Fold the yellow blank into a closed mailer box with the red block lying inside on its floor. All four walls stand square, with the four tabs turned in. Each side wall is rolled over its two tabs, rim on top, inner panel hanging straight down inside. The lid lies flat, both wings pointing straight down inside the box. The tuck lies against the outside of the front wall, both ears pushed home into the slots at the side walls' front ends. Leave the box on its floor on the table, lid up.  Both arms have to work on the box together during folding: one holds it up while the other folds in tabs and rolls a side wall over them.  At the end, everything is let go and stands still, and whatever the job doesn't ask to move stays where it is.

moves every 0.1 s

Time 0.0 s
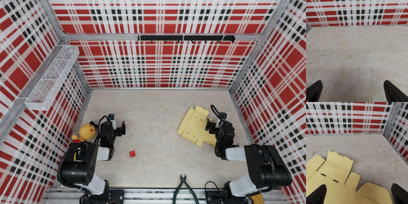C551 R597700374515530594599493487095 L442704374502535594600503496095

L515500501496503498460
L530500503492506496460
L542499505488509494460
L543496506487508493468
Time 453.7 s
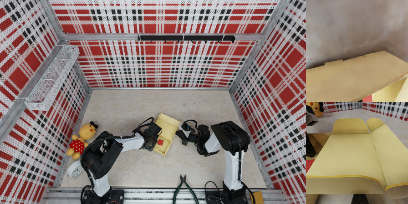C551 R534722364416528545548501588000 L500726349522590538546457577000

R499499506 L497508496497500502500
R499500506 L497508496497500502500
R499500505 L497508496497500502500
R499499504 L497508496497500502500
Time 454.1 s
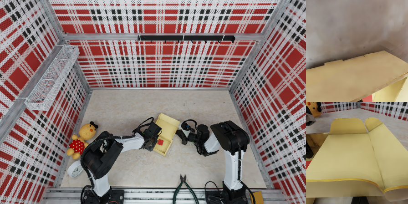C551 R534722365416528547549501587000 L500726350522590538546457577000

R500499502 L497508496497500502500
L497508496497500502500
L497508496497500502500
L497508496497500502500
L497508496497500502500
L497508496497500502500
R499493502502500502500 L497508496497500502500
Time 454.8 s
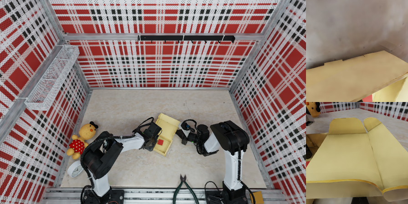C551 R534722366417528548550500587000 L500726350522590538546457577000

R499487503503500504500 L497508496497500502500
R498482504504500506500 L497508495497500502500
R498479505505500507500 L497508495497500502500
R496475504505499509500 L497508495496500502500
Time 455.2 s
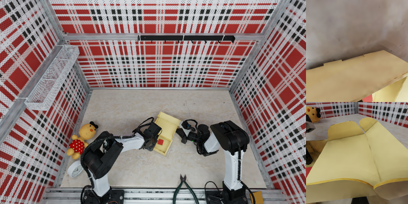C551 R534719367416523549551500586000 L500726350522590538546456577000

R494473503506499510500 L497508495496500502500
R493470499504496507500 L497508495496500502500
R491469496503494505500 L496508494496500502500
R489468491501492501500 L496508494496500502500
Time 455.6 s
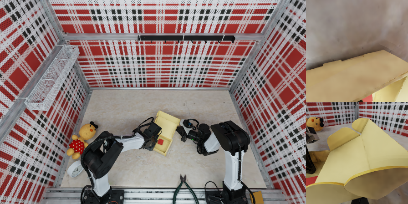C551 R532712367414516549549500587000 L500726350522590538546456577000

R487464488500492498500 L496508494496500502500
R485467483496491491500 L496508494496500502500
R485475479492491485500 L496508494496500502500
R485486477489492481500 L496508494496500502500
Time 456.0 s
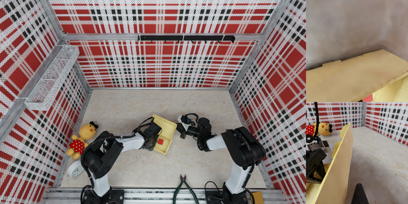C551 R527698365412520542543497590000 L500726350522590538546456577000

R488499477488493479500 L496508493496500502500
R492512478486495479500 L496508493496500502500
R497519480487497482500 L496508493496500502500
R499516482489498485500 L496508493496500502500
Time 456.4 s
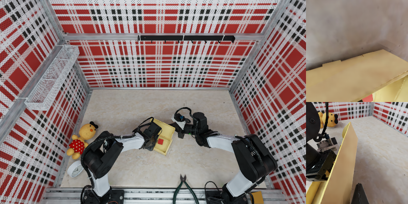C551 R522697361414537535538499593000 L500726350522590538546456577000

R499511484492498487500 L496508493496500502500
R498504487495497489500 L496508493496500502500
R497499488496497490500 L496508493496500502500
R497498488497497490500 L496508493496500502500
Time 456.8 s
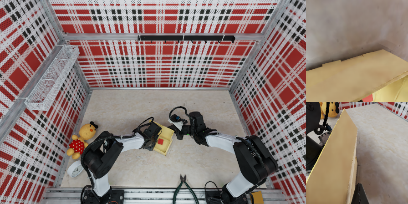C551 R520699358417547531536501593000 L500726350522590538546456577000

R497497488497497491500 L496508493496500502500
R499497489498497493500 L496508493496500502500
R502497492499498495500 L496508493496500502500
R503496493500498496500 L496508493496500502500
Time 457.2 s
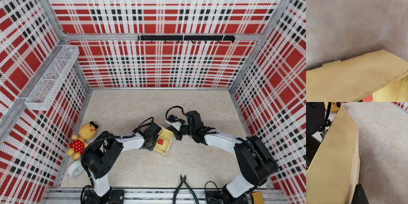C551 R519700357420552529535502594000 L500726350522590538546456577000

R503495494 L496508493496500502500
R502493495 L496508493496500502500
R501492495 L496508493496500502500
R501492496 L496508493496500502500
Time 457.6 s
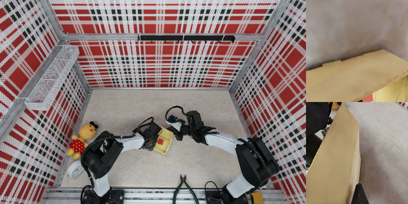C551 R520699356421554528534501594000 L500726350522590538546456577000

R500495498 L496508493496500502500
L496508493496500502500
L496508493496500502500
L496508493496500502500
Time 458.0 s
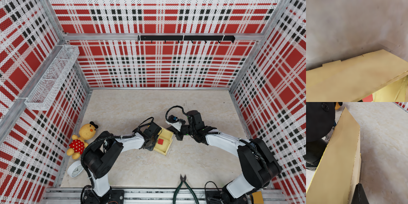C551 R520698355421554528533500594000 L500726350522590538546456577000

L496508493496500502500
L496508493496500502500
L496495493496500502500
L496481492496500502500
L493468487496500502500
L491455484
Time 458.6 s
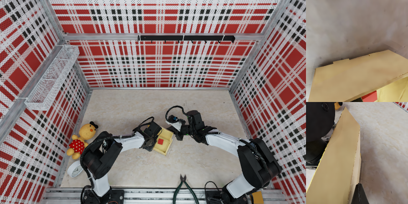C551 R520698355421554528533500594000 L498725347518592534548462579000

L493443484
L496437486502500497500
L498453490502500497500
L499471493
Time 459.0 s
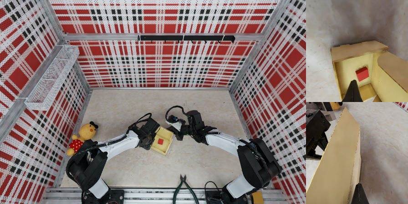C551 R520698355421554528533500594000 L495711345519592535547461579000

L499485480504500496500
L499489468509500493500
L500487472510499493500
L502483477514498491500
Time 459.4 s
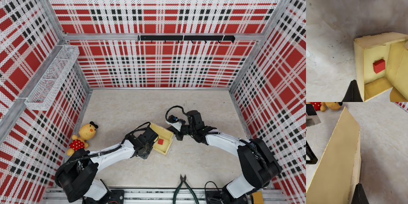C551 R520698355421554528533500594000 L493713333521591535550459577000

L504482484516496489500
L501486484515496490500
L503484493511496492500
L506482506509495493500
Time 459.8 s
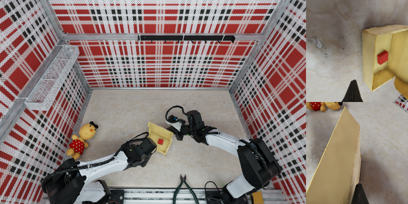C551 R520698355421554528533500594000 L493713326525587543548451573000

L507491506511496492500
L507498501513497491500
L507501498514497490500
L510492503513497490500
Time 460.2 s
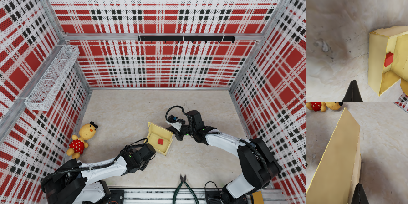C551 R520698355420554528533500594000 L491718324526584548546446570000

L513486508513497489500
L513485509513497489500
L510488505512497490500
L509489504511497490500
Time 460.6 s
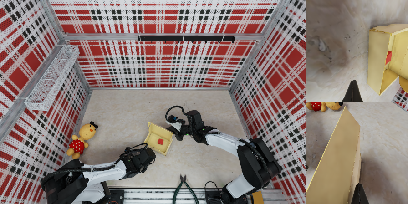C551 R520698355420554528533500594000 L493720323529579553544439566000

L509489505511497490500
L510489505511498490500
L510488505510498490500
L509486506508498491500
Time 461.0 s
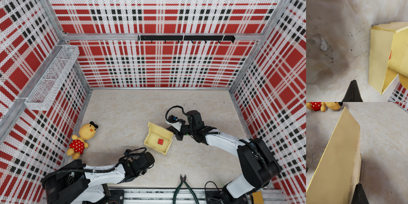C551 R520698355420554528533500594000 L493721323532575558541434563000

L508485507507497493500
L507485506505497494500
L506487505505498495500
L506488505504498495500
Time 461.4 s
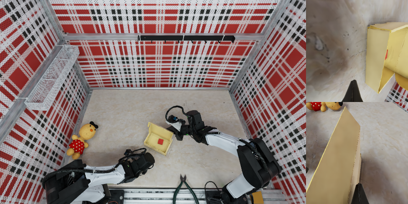C551 R520698355420554528533500594000 L494720323533573560539431562000

L505488504504499496500
L504490503503499496500
L503493502502500497500
L502496501
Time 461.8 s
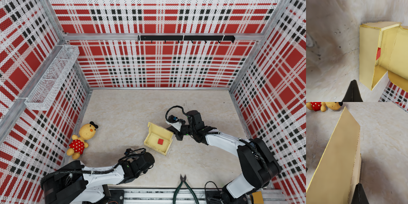C551 R520698355420554528533500594000 L495717324535570563536428560000

hold
hold
hold
L504504506502500499500
L509507512504500498500
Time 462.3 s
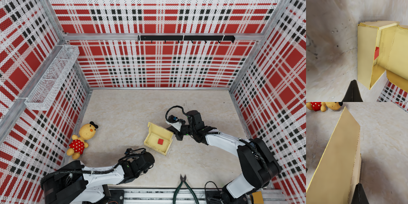C551 R520698355420554528533500594000 L496717325536568563535427559000

L512512517506500497500
L513513519507501497500
L514509522509500496500
L516505524510501495500
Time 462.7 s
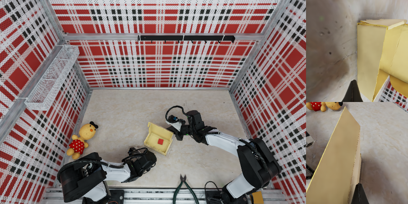C551 R520698355420554528533500594000 L500723329537565566533424556000

R491501493498503497500 L513501518508501495500
R481501486497505493500 L508497513506501496500
R479504480496505491500 L505494507505501497500
R485506480497505491500 L502498504
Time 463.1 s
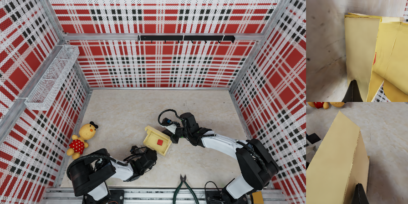C551 R513699350423558526532500595000 L503722333540560569530420552000

R495510483497506492500 L500501502
R499512484497506492500 L499503502
R502509487498505494500 L498503501
R506507491498504495500 L498503501
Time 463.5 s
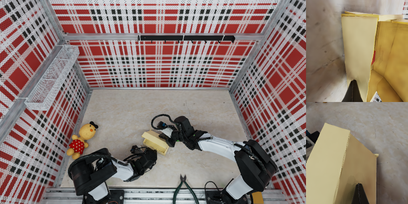C551 R509701346427563527535500594000 L503722333541559570530419550000

R509505495498503497500 L498502500
R509503496498503497500 L499502500
R508503495499502498500 L492501489497500502500
R508503495499502498500 L485500478494500504500
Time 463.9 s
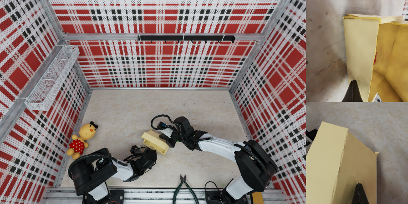C551 R510702346428564528536500593000 L501722332540560570532420551000

R504509493 L480498470492500504500
R500515493 L482496470492499504500
R496518493 L482501473491499505500
R494517495 L482504478489498507500
